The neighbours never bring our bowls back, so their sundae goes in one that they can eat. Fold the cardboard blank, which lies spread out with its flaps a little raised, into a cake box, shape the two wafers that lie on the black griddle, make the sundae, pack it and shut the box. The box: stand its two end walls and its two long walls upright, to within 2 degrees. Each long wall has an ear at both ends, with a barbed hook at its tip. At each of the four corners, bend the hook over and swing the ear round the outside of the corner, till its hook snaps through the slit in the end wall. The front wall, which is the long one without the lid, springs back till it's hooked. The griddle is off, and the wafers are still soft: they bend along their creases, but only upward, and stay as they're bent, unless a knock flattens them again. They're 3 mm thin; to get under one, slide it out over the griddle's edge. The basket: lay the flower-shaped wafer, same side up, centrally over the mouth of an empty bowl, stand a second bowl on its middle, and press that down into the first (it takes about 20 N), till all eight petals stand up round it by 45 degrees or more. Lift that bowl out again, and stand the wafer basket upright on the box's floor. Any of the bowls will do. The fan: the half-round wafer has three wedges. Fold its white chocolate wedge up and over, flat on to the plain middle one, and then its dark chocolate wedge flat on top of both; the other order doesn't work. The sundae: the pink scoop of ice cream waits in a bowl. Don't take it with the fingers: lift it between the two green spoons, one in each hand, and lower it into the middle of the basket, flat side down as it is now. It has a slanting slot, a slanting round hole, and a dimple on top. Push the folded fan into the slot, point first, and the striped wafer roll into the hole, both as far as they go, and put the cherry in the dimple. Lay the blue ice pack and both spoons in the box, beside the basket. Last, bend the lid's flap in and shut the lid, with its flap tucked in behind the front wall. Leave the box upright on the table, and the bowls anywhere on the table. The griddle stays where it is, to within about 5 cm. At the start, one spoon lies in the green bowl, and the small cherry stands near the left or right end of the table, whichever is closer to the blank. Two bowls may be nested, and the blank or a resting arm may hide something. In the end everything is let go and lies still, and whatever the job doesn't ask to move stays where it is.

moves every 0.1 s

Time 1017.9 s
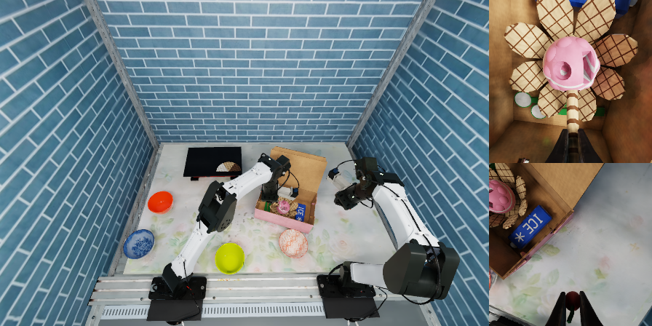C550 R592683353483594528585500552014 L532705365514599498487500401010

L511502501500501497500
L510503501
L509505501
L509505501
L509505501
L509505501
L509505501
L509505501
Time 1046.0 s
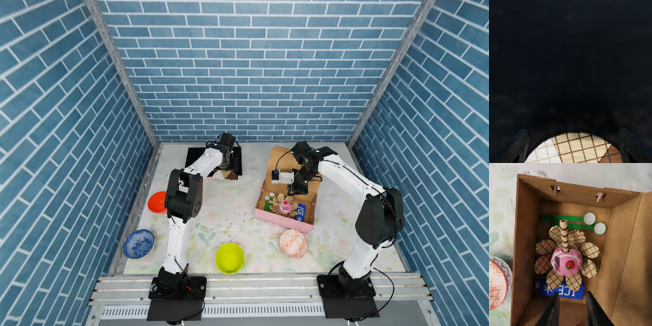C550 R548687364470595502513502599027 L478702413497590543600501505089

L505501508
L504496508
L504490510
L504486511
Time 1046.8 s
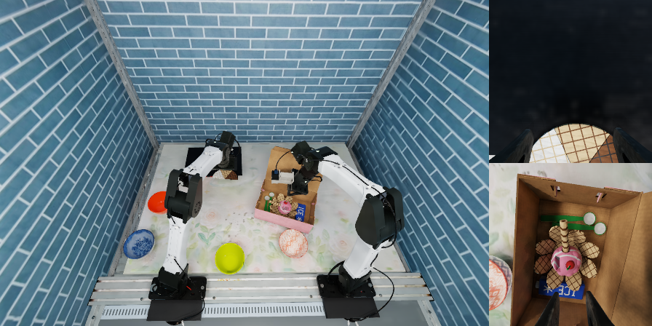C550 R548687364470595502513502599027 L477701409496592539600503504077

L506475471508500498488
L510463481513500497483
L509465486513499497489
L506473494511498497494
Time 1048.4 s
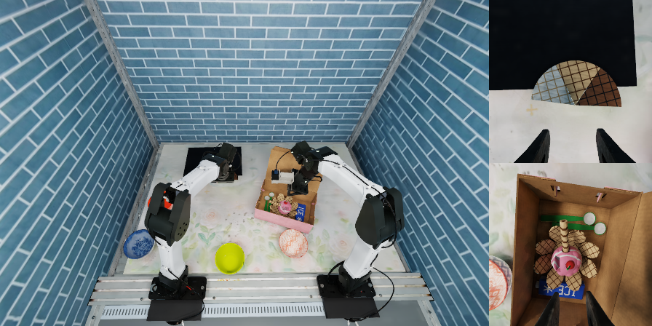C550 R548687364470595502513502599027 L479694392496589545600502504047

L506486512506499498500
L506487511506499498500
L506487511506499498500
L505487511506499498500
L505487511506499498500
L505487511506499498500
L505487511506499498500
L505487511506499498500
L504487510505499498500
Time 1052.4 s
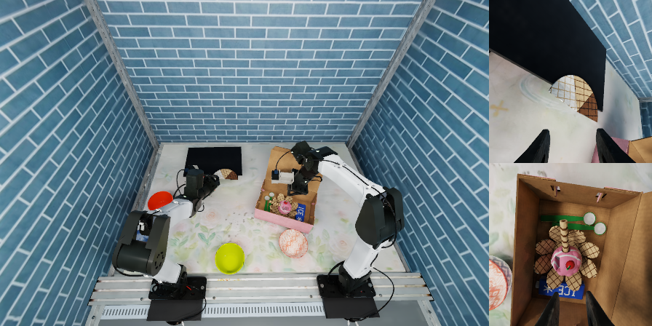C550 R548687364470596502513502599027 L468693388528553580564427525047

L496501504513492475500
L495505506513492475500
L497510507511494479500
L500508507510495484500
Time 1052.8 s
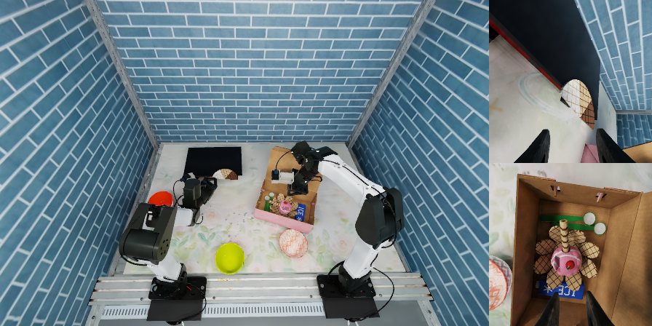C550 R548687364470596502513502599027 L466697389530541586547415524047

L502502508510497487500
L501499507510497490500
L501500504507498493500
L501503502506498493500
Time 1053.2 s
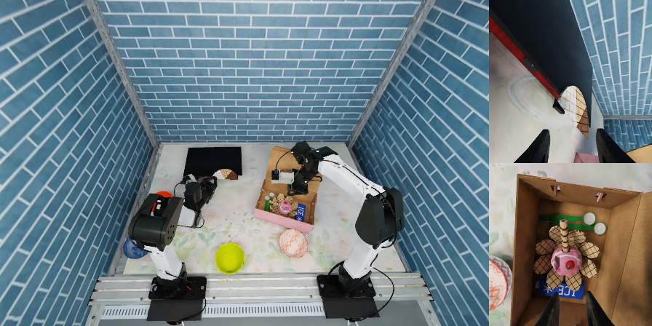C550 R548687364470596502513502599027 L466698391530531590536409519047

L501505502507498492500
L501509502507497492500
L501510501506497492500
L501503499505498494500
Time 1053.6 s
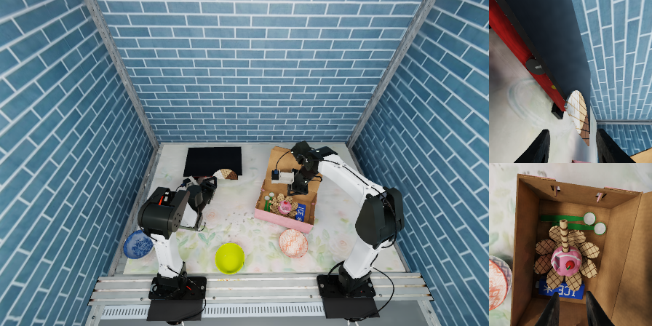C550 R548687364470596502513502599027 L466701393529524593529405516047

L501498498505500496500
L501498497503500498500
L501503496
L500507495
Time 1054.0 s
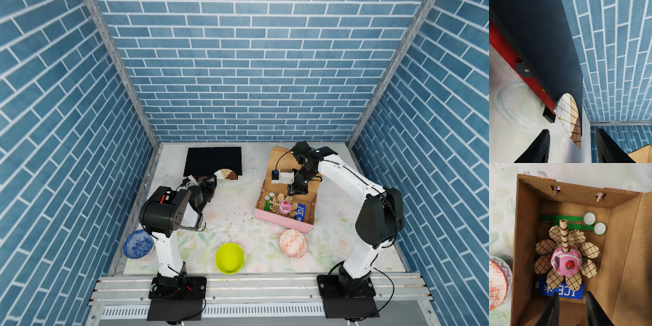C550 R548687364470596502513502599027 L466698394529519594526404512047

L501508495
L501509495
L501508495
L501509494
L501509494
L501509494
L501509494
L501509494
L501509496
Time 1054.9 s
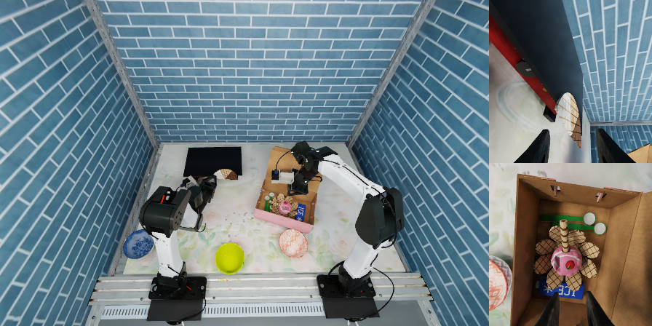C550 R548687364470596502513502599027 L466698394529519594526404512047

L501508497
L501508497
L501507496
L501506497
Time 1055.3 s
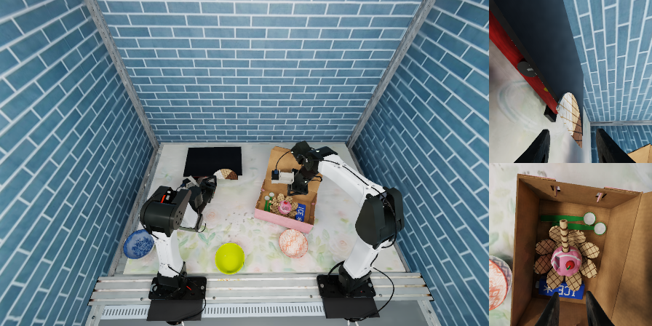C550 R548687364470596502513502599027 L466699394529519594526404512047

L501506497
L501505497
L501505497
L501505497
L501505497
L501505497
L501505498
L501503499
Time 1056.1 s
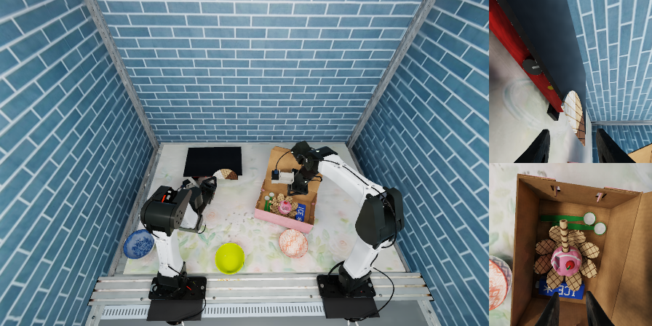C550 R548687364470596502513502599027 L466700393529520594526404513047

hold
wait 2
L502499507
L504499513501500501500
L504500517501499500500
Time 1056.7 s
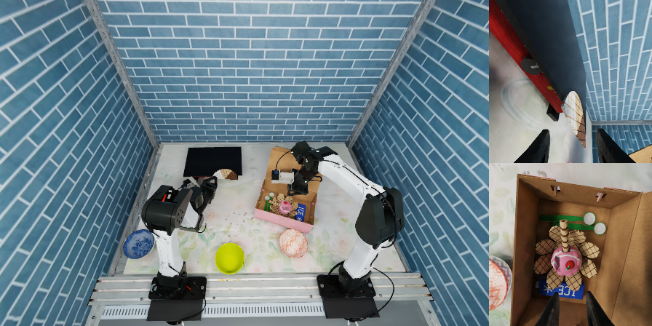C550 R548687364470596502513502599027 L467700394529520594526404512047

L504501518
L502502512
L500501508
L501500509
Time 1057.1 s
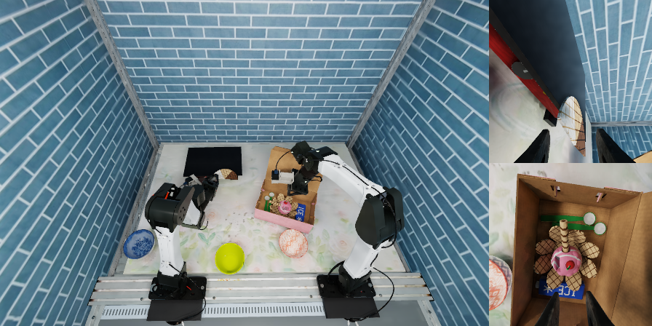C550 R548687364470596502513502599027 L468700397529519594526404511047

L502500514
L503500518
L504502518
L502503512
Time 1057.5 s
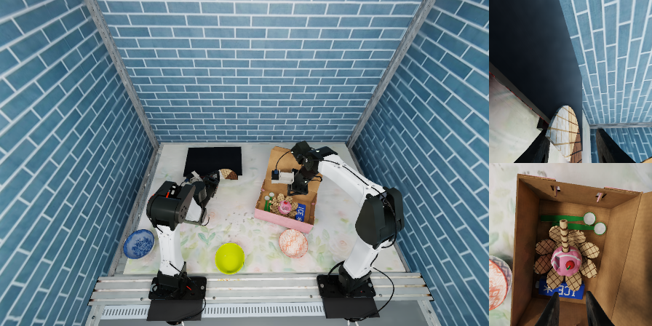C550 R548687364470596502513502599027 L468699401529517594526404510047

L501505507497499501500
L499506501497498501500
L498507498497498501500
L499498501499499500483
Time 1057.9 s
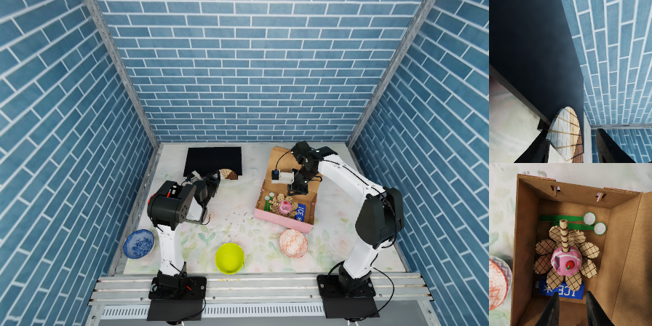C550 R548687364470596502513502599027 L469700402529518594526404511043

L499490505501499500483
L499489505501499500476
L499488505501499500484
L499486505502499500484
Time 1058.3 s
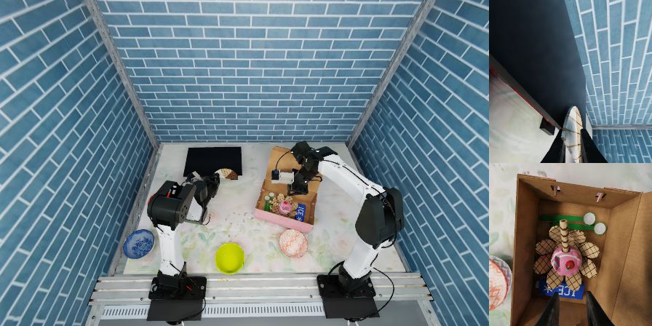C550 R548687364470596502513502599027 L469701402528520594526404512013

L499484505502500499492
L499483505503500499490
L500483505503500499495
L499485505
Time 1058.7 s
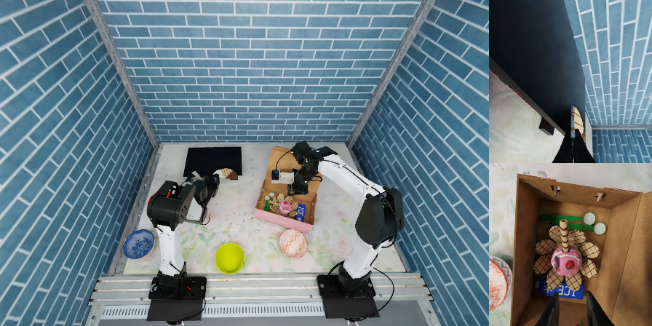C550 R548687364470596502513502599027 L469700402528520594526404512002

L499486505
L499485505
L499485505
L499485505
L499483506499499507499
L500480506495499515499
L501478506493499522499
L502481505491499525499
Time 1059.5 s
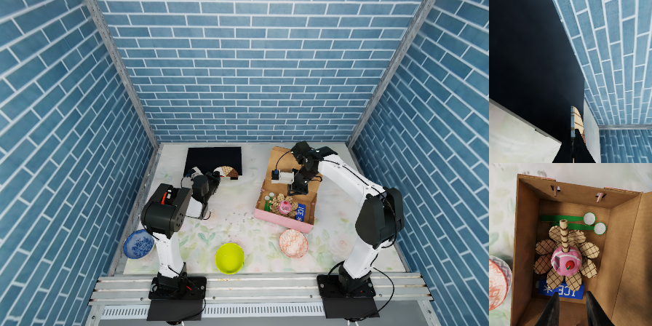C550 R548687364470596502513502599027 L470695403526525593537408515002

L500491503487498527499
L498500500484498528499
L496502499483497529499
L495499498484497529499
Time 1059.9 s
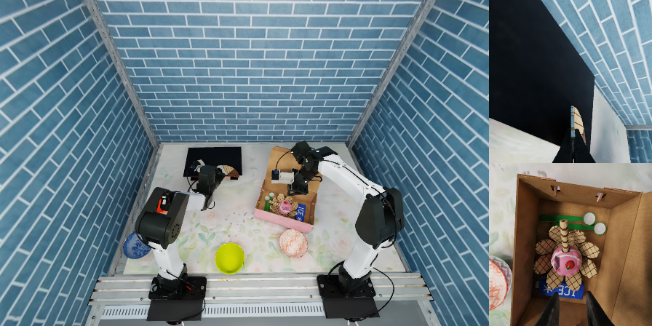C550 R548687364470596502513502599027 L473694405517542589557422525002

L494498498484498529499
L493498497484498529499
L492499496484498530499
L492500495483498530499
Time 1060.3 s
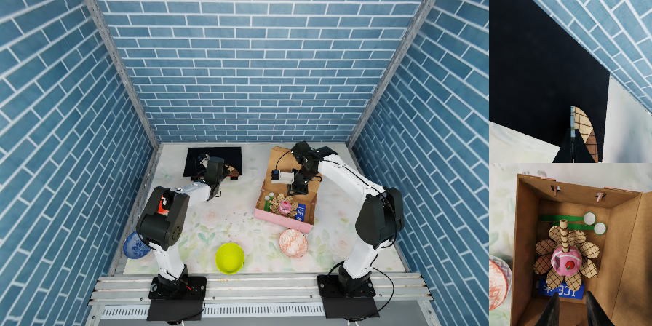C550 R548687364470596502513502599027 L475692407505555583574442534002

L491504495483498531499
L490510494481498531499
L489515493480498532499
L489514492480498532499
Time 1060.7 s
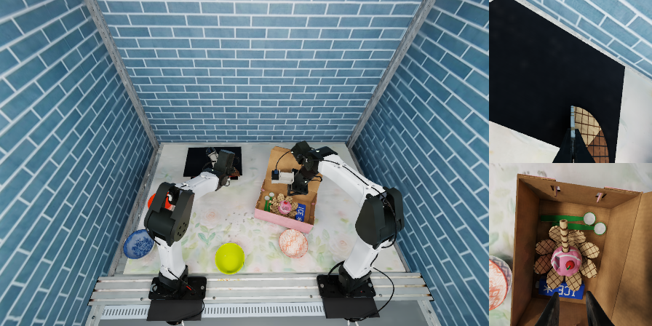C550 R548687364470596502513502599027 L476693408490565575586468539002

L489509491482498532499
L488506491483498531499
L487504491483498532499
L487503492483498532499
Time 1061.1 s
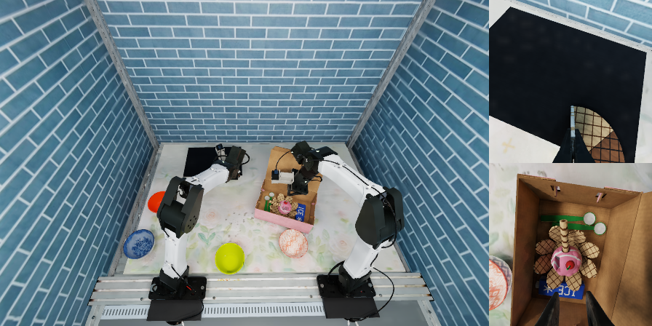C550 R548687364470596502513502599027 L478695409473569567591495541002

L486503491483498533499
L486503490483498533499
L485502489483498533499
L485501489483499533499
